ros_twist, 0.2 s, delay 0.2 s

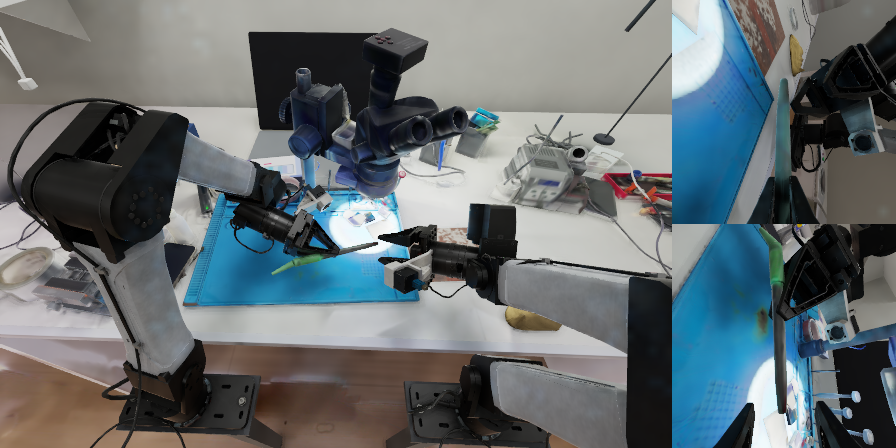R 247 -94 105, 41 85 -34, 53 8 85, 45. L 247 7 94, -25 -91 -33, -32 -25 91, 12. Camera -79 -11 546, 66 2 -75, 3 -100 0

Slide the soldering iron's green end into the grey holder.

right_twist: {linear: {x: 0.000, y: 0.000, z: 0.000}, angular: {x: 0.00, y: 0.00, z: 0.00}}
right_gripper: {position: 0.044}
left_twist: {linear: {x: 0.000, y: 0.000, z: 0.000}, angular: {x: 0.00, y: 0.00, z: 0.00}}
left_gripper: {position: 0.000}
